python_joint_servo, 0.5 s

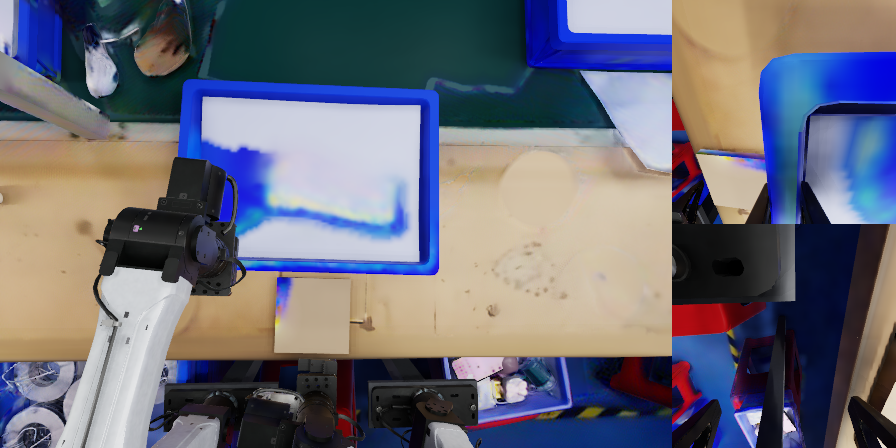R joints 78 83 40 -48 -2 -10, 35 13 20, -4 0 -100, 100 -3 -4, 95. L joints -6 98 79 -79 1 -94, 273 159 121, -14 0 -99, 99 -3 -14, 21. Camera 302 4 723, 6 -4 -100, 0 -100 4
right.servo_j([1.369, 1.452, 0.700, -0.832, -0.032, -0.172])
right.gripper.move(0.095)
left.servo_j([-0.108, 1.711, 1.380, -1.382, 0.016, -1.647])
left.gripper.move(0.021)

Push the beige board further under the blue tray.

left.servo_j([-0.106, 1.700, 1.389, -1.398, 0.019, -1.654])
left.gripper.move(0.000)
